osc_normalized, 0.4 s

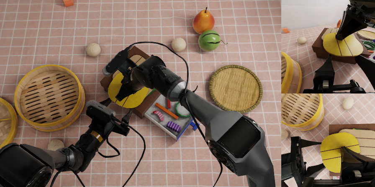R 390 44 105, 25 29 -93, 74 -67 0, 0. L 330 74 73, 78 -50 -37, -53 -85 1, 72. Camera 16 7 941, 38 0 -93, -5 -100 -2

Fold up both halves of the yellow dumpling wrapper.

[0.000, 0.000, 0.000, 0.000, 0.000, 0.000, 1.00, -0.002, 0.003, 0.113, 0.002, -0.005, 0.000, -0.45]
